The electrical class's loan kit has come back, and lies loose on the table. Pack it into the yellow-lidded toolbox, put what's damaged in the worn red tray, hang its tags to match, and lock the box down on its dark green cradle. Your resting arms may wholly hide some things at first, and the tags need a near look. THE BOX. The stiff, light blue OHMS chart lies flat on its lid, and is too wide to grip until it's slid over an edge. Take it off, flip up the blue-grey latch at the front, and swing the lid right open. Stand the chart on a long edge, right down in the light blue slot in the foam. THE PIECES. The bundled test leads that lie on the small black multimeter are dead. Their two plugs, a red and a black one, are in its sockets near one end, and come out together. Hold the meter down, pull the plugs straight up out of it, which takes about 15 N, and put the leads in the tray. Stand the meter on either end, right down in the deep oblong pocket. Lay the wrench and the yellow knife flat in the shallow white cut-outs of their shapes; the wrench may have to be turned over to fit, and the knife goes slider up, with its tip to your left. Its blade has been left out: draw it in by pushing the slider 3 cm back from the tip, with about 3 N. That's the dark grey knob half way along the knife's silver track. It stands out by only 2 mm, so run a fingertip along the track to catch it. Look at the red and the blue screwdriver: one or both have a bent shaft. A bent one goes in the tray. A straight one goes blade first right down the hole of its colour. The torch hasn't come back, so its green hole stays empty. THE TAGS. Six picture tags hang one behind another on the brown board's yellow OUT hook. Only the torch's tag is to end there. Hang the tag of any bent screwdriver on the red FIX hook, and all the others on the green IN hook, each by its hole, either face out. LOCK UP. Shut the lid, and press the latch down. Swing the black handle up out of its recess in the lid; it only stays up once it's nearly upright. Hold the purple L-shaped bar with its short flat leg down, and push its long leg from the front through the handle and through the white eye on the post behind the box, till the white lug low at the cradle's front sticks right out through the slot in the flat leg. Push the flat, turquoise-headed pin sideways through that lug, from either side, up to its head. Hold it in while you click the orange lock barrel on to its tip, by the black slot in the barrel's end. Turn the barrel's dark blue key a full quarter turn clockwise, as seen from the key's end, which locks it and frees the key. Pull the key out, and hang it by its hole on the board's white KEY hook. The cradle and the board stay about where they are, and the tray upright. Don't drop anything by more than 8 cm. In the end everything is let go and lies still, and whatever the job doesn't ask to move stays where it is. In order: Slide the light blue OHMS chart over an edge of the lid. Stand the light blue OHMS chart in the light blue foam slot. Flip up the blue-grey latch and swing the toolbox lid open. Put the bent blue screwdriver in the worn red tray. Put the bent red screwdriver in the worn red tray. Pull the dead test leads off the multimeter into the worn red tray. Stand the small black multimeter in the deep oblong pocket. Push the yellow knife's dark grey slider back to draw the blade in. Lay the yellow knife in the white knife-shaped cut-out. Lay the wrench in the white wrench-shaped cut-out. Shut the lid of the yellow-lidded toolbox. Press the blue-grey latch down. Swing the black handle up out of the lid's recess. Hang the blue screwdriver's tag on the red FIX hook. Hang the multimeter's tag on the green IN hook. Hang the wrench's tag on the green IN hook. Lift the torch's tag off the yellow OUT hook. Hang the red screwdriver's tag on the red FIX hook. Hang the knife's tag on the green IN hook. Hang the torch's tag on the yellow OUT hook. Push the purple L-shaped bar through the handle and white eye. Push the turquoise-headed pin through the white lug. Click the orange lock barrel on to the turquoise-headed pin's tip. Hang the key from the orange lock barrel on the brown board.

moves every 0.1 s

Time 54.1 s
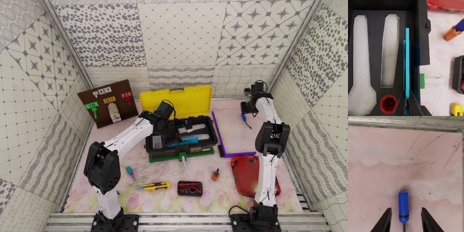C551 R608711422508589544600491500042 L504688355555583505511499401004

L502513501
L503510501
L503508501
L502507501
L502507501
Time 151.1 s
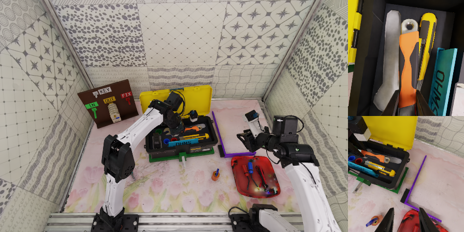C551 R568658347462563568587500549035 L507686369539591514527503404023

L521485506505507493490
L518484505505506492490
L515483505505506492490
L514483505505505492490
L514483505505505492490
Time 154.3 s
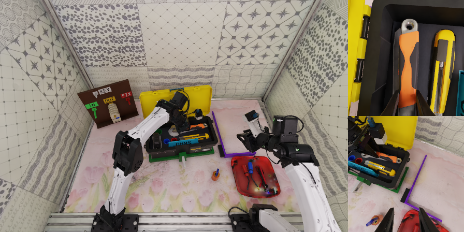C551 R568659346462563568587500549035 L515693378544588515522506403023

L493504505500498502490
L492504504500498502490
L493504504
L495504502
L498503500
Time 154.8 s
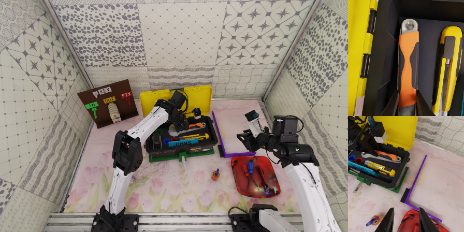C551 R568659346462563568587500549035 L513693379543589517524507403023

L500503499
L500502498
L500502498
L500501498
hold
L500501498
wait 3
L500504498
L499507498
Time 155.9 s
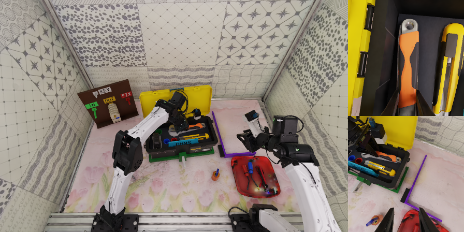C551 R568659346462563568587500549035 L513695379542589516524506403023

L500507499
L500505500
L499504499
L498506498
L497505497
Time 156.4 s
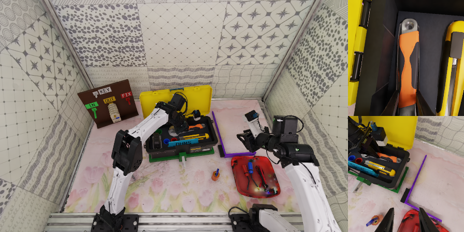C551 R568659346462563568587500549035 L513697379544588517524506403023

L496504498
L496504498
L496504498499499503490
L496504498499499503490
L496504498499499503490
L496504498
L496504498
L496503498
L496503498
L496503498
L497503498
L497503498
L497502499
L498502499
L498502499
L497502499
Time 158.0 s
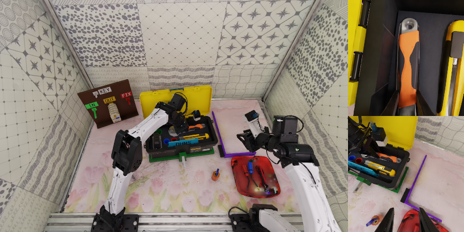C551 R568659346462563568587500549035 L513697379544588517524507403023

L498502499
L498502499
L498502499
L498501499
L498501499
L498501499
L499502499
L499501499
L501502499499500499490
L503502499499500498490
L504502499
L503502499
L503502499
L503502499
L503502499
L503502499
L503502499
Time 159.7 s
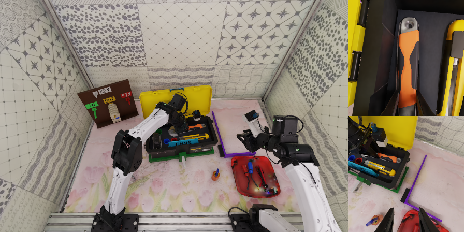C551 R568659346462563568587500549035 L513697379543589517525507403023

L503502499
L503501500
L503501500
L502501500
L502500500
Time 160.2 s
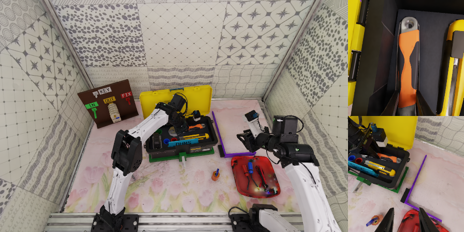C551 R568659346462563568587500549035 L513698379544588517525506403023

hold
hold
hold
L500500500500500500514
L499500500500500500508
L500488497500500500507
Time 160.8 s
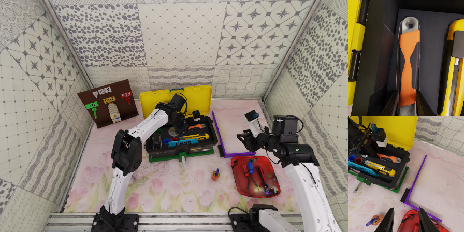C551 R568659346462563568587500549035 L513698379544588517525506403024

L500477494500500500505
R492497505501501500540 L498465486500499500505
R484494510502503501540 L496453477501498499505
R481492513503503501527 L495447473500498497505
R476487520505506502506 L490449472502496495532
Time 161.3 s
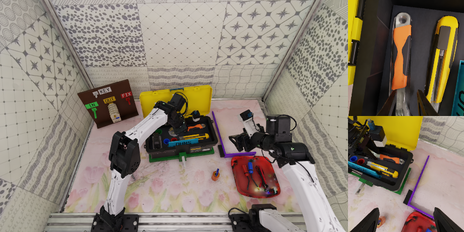C551 R563659348462564567587500549079 L510692374540590516527505404036

R473483526507509502500 L486458485507493493530
R467478530508510503500 L480469495509489492516
R479476525509510503500 L490472505511491492500
R481472527510511504500 L489470513514490490500
R477470528511511504500 L487468517516488488500
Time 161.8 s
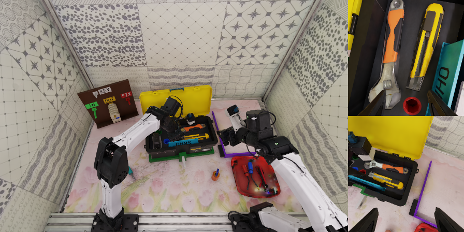C551 R552658354466563570590499544080 L503690367538590521535507407059

R468469532511511505500 L480468515517486488500
R476473525510509505500 L488465517516489489500
R479473526510510505500 L489464518517489489500
R476470526510511505500 L488466518518488488500
R467467530511510505500 L480469515518486489500
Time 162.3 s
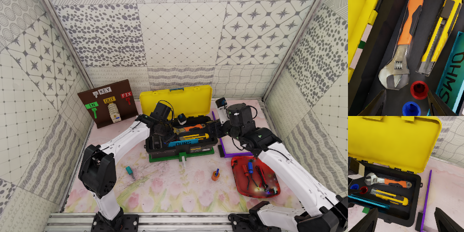C551 R540654362471558576593498537080 L494689366538586535549514414059

R474472523510508505500 L487466516516489489500
R477474524510509505500 L488463518517489489500
R475472525510510505500 L486465518517488489500
R465468529511510506500 L479468515518486489500
R473473522509508506500 L486466515516489490500
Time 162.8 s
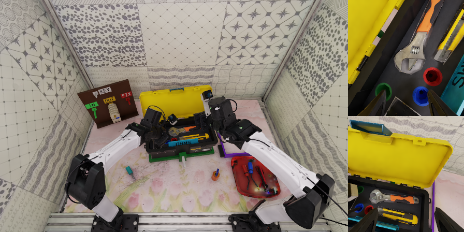C551 R528650371475553581595497531080 L485688366535581548561519423059

R476474521509509505500 L486464517518489489500
R474473522509510505500 L485463517519488489500
R465470526510509506500 L477466515519486489500
R473477519508507505500 L485465515517489490500
R476479520507508505500 L485462517518489490500
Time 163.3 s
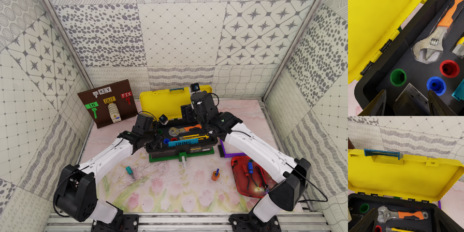C551 R517646378480548586597497524080 L476687367531574560572523434059

R474476521508509505500 L484463516519488490500
R465472524509509505500 L477465514519486490500
R475482516506507504500 L483465514517489491500
R479487514505507503500 L474466515518486491500
R481487514504508502500 L466467514520482491500
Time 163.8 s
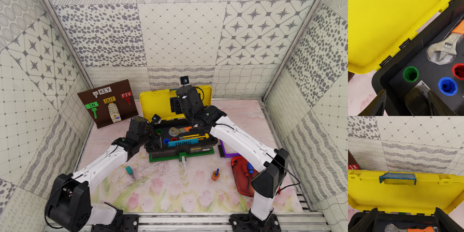C551 R506640386485541590599499517080 L470684367528565571581524446059

R483485512504507503500 L455468512522478490500
R488491505503505502500 L446469512522474491500
R498498499501503500500 L447473515522474491500
R501496500501503501500 L454471517524477490500
R500495500 L457470523526478489500
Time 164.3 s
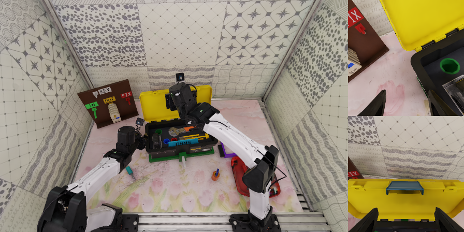C551 R503639388488539591599499513080 L451687368508553584594525475059

R499495500 L457471525527478489500
R498495500 L470469523524484491500
R497497500 L472475526524485491500
R497500500 L472478528525485491500
L471481527523486492500
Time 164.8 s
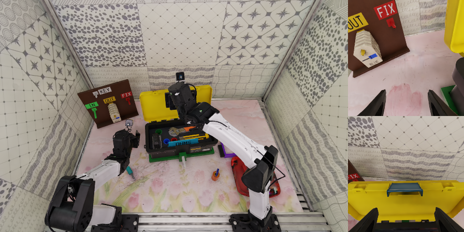C551 R502637388489538592599500512080 L438693374491542590598521500059

L471483528523486493500
L471479530526486493500
L470482532526485493500
L469485530525485493500
L471479528526486493500
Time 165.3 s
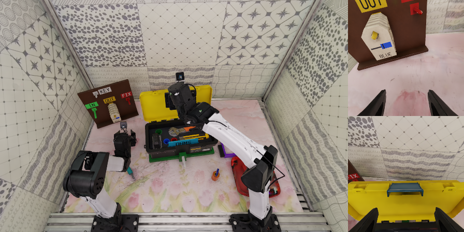C551 R502637389489538592599500512080 L427704381476535591597517519059

L474473528526488494500
L478467528526490495500
L484463525524492496500
L486465521522494496500
L488468518519495497500
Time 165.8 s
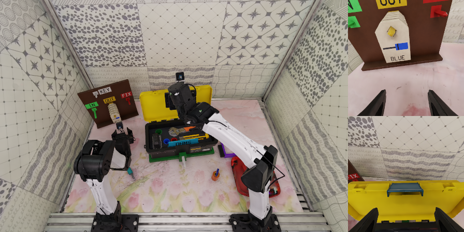C551 R502637389489538592599500512080 L421707386467526591595510531059

L488472517517495497500
L489474516516495498500
L491474516515496498500
L490475515515496498500
L490476514514496498500
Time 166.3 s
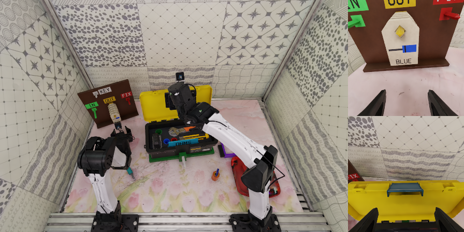C551 R502637389489538592599500512080 L418708389463522590593508536059

L491475513514497498500
L494475511513498499500
L496473511513498499500
L497473511512499499500
L497473510512499499500
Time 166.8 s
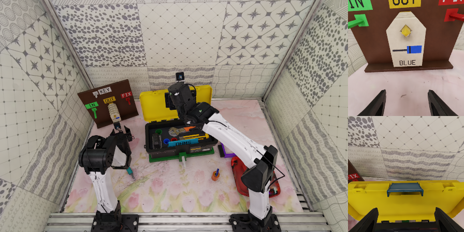C551 R502637389489538592599500512080 L417708389461520590592506538059

L498474510511500499500
L498477508510500499500
L498484505507500499500
L500490503504500500500
L501495501
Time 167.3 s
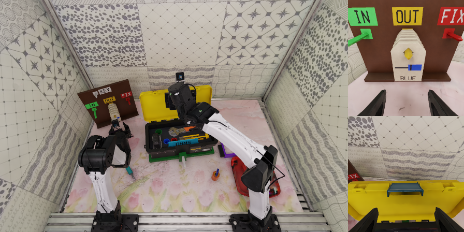C551 R502637389489538592599500512080 L416702392461512591592502539059

L501497501
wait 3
R499502506
R498504512
R498504512
R497508513
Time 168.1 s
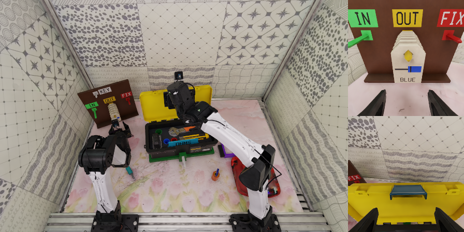C551 R501637390488538592599501512080 L416702392461512591592502539059

R499508515
R500506516
R501505513
R501505511
R501504511
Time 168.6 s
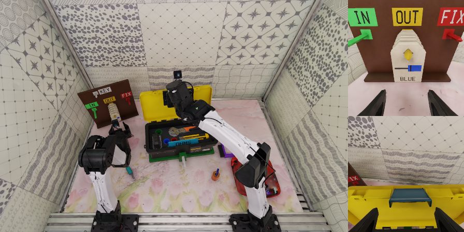C551 R500639393488538592599501512080 L416702392461513591592502539059

R501504513
R501506513
R501507512
R501506508
R502505506
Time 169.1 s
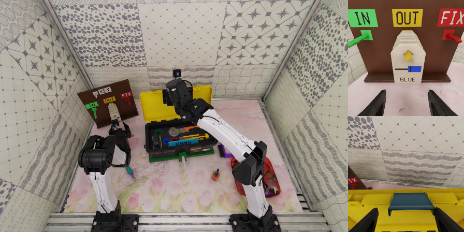C551 R499640396488538592599502512080 L416702392461512591592502539059

R503503505
R503503505
R503503505
R503503505
R503503504
R501503503
R500502501
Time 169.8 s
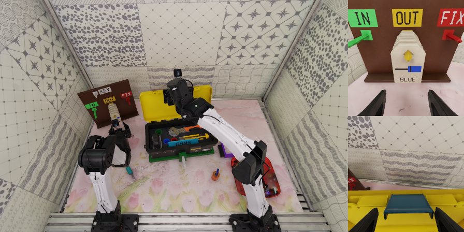C551 R500640397488538592599501512080 L416702392461512591592502539059

hold
hold
hold
R500500500501500500476
R500500500501500500476
R500500500501500500487
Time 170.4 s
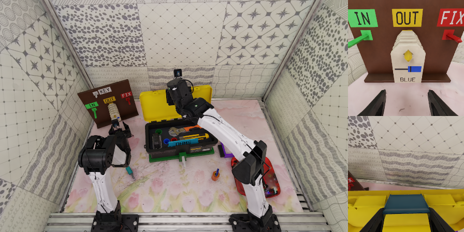C551 R501640398490538592599500511061 L416702392461512591592502539059

R497500499
R497500499500499500495
R498500499500499500495
R499500499500499500505
hold
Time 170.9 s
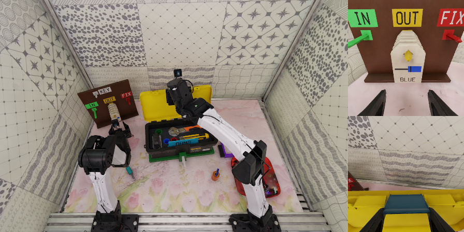C551 R501641398490538592599500511061 L416702392461512591592502539059

hold
hold
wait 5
R502499487501500500500
R504498475503500500500
R506498463504500501500
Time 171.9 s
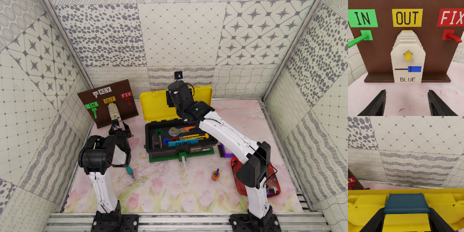C551 R501640394489535593599500512062 L416702392461512591592502539059

R507499456504500500500
R508501454505501500500
R508503455505502500500
R507507457506502500500
R507511458506502500500
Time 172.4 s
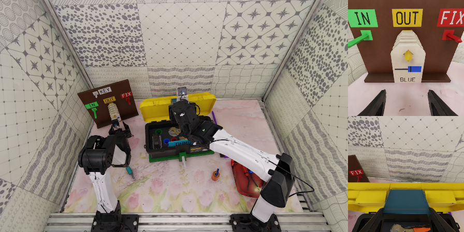C551 R504642375487528595599500514062 L416702392461512591592502539059

R507514460506502501500
R507517461506503501500
R506520464506503501500
R506522466505503501500
R506525469505503501500
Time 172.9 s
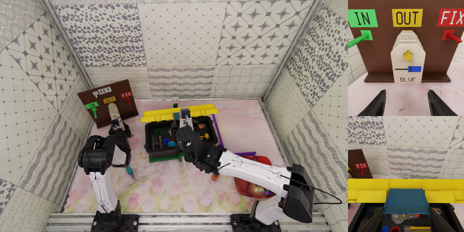C551 R506649358486521597599500514061 L416702392461512591592502539059

R506528471505503501500
R505532473506503501500
R505534475506503501500
R504536478505503502500
R504538480505502502500
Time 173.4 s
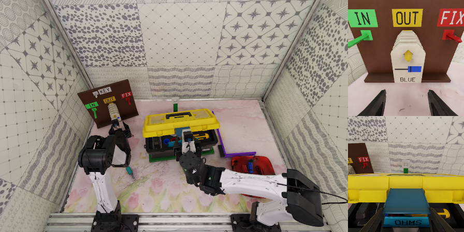C551 R508662345486513598599500514061 L416702392461512591592502539059

R502539482505502502500
R501539485506502502500
R501538489506502502500
R501537491507502503500
R500530495506502503500
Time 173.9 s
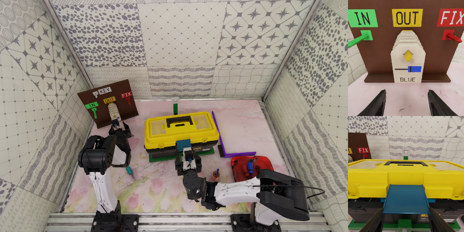C551 R509680338486508599599498514062 L416702392461512591592502539059

R500522498505502503500
R499515500505502504500
R499514500505502504500
R499517502504502504500
R498517505503501504500
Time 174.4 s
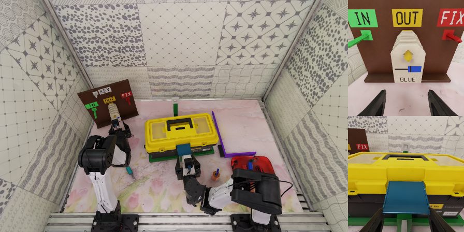C551 R509688337487502599599497513062 L416702392461512591592502539059

R498518508501501504500
R498519511500500503500
R497518512
R497514510
R497512511
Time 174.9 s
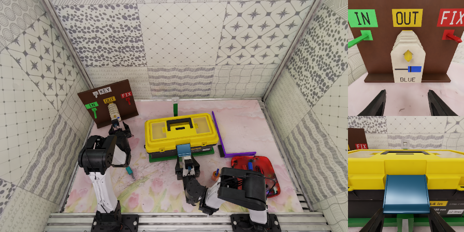C551 R509693339487501599599500513062 L416702392461512591592502539059

R497511512
R497511514
R497512515
R497511516
R497509514
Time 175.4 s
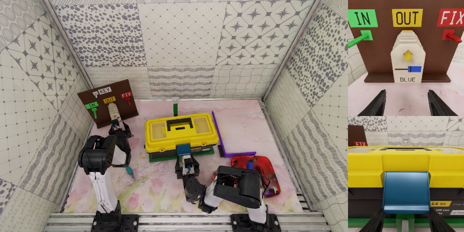C551 R509695341487501599599500513062 L416702392461512591592502539059

R497507512
R497505510
R498504509
R498503508
R498503508
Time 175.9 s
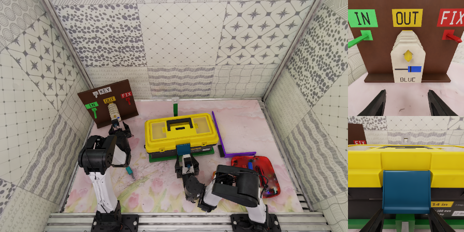C551 R508696342486501599599499514062 L416702392461512591592502539059

R498503507
R498502506
R498502505
R498501504
R499500503
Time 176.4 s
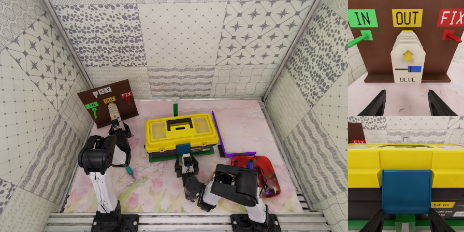C551 R508697343487502599599500513062 L416702392461512591592502539059

R499500503
R499500502
R499500502500501501514
R499499502500501501509
R499500500500501501505
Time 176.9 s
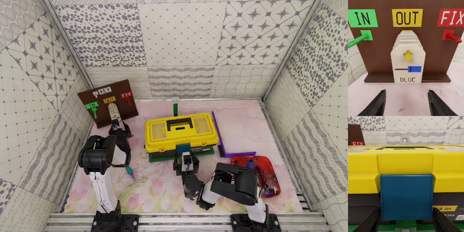C551 R508696345488501599599501512072 L416702392461512591592502539059

R500503496
R501503495
R502503497
R501502497
R502497491
R504492485
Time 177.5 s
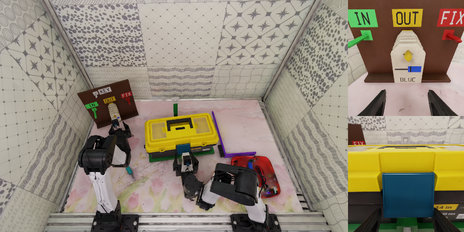C551 R507697343487502599599500513071 L416702392461512591592502539059

R505487481
R507479481
R507475482
R509477482
R508485488
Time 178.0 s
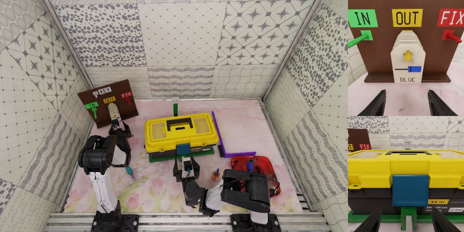C551 R508691336486502599599501514071 L416702392461512591592502539059

R508491494
R507495499500502500474
R506495500500502500474
R505494500500501501486
R504493500
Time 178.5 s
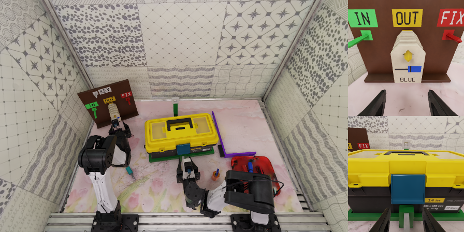C551 R509690335487502599599499513045 L416702392461512591592502539059

R503494500
R502497500
R501502507
R499504514
R498506520501500500500
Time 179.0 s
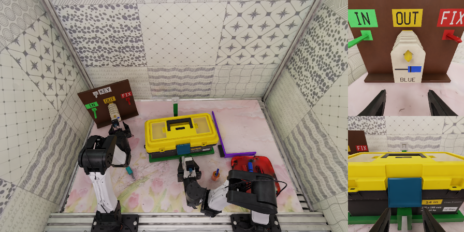C551 R510690336489502599599500511045 L416702392461512591592502539059

R495508523
R491508522
R489505519
R489502516501498502500
R491502511
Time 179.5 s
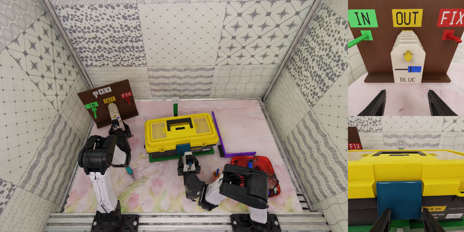C551 R510692343491502600600500509045 L416702392461512591592502539059

R491502509
R492503510
R493504512
R493504513
R493504512
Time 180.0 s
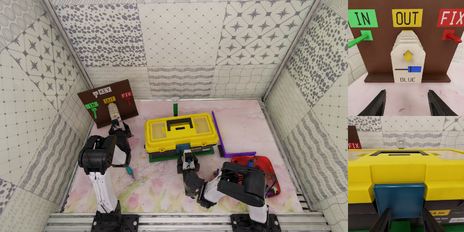C551 R510693346491502600600500509045 L416702392461512591592502539059

R493503509
R493501506
R493501505
R493501505
R493501505
R493501505
R493501505
R493501505
R494497493
R495494482
R496479479500495497500
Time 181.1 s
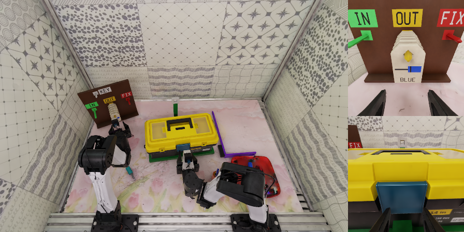C551 R509693344489503599599500511045 L416702392461512591592502539059

R499463479499492493500
R502446496498490488500
R500443509496488481500
R496452517494485473500
R491458521492483468500
